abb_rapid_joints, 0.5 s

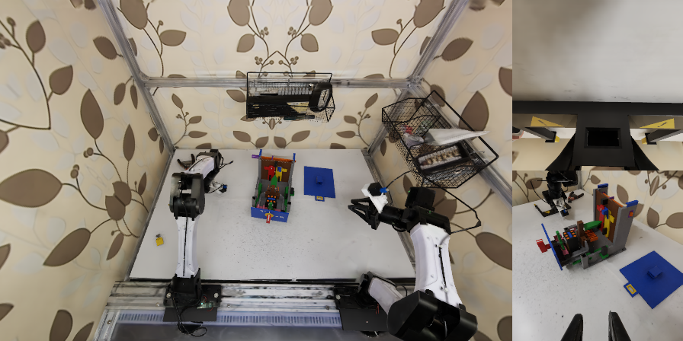R joints -25 59 52 -57 -61 -60, 246 -260 241, 57 69 -44, 77 -64 0, 21. L joints -5 136 107 -63 -32 87, 451 364 29, 0 53 -85, -100 2 1, 34. Camera -127 70 889, 63 1 -78, 1 -100 -1
T_ROB_R: MoveAbsJ [-25.4,58.8,52.1,-57.1,-60.8,-60.4], vmax, fine, tool0;
T_ROB_R: g_MoveTo 20.7;
T_ROB_L: MoveAbsJ [-4.7,135.5,107.2,-63.3,-31.9,87.3], vmax, fine, tool0;
T_ROB_L: g_MoveTo 33.8;

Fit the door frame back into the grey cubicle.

T_ROB_R: g_MoveTo 21.1;
T_ROB_L: MoveAbsJ [-7.1,132.9,124.3,-79.3,-31.8,81.3], vmax, fine, tool0;
T_ROB_L: g_MoveTo 0.0;
